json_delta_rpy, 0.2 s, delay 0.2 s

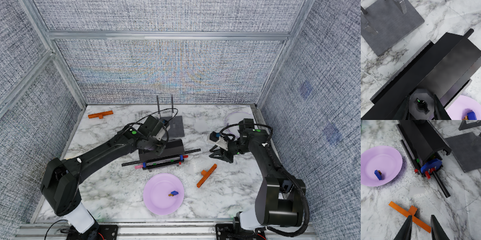R 287 -201 170, 17 73 -66, 97 -23 0, 27. L 333 35 159, 42 -28 -86, -54 -84 0, 29. Camera -126 -51 887, 65 -1 -76, -1 -100 1

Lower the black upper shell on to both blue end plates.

{"left": {"position": {"x": -0.4, "y": -0.1, "z": -9.4}, "grip": 0.00}}
